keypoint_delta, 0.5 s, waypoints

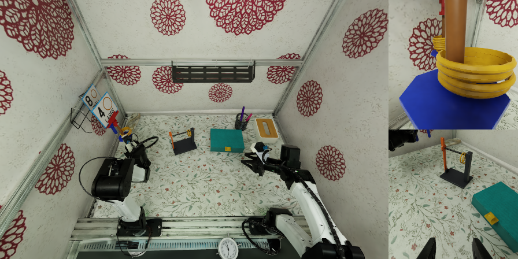R 241 662 374, -77 40 50, 55 2 83, 37. L -358 719 510, -64 4 77, 76 -9 64, 19. Camera 885, 0 77 64, 100 0 0

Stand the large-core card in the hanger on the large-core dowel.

R500500500497500496502500504 L479513515459510466492509486
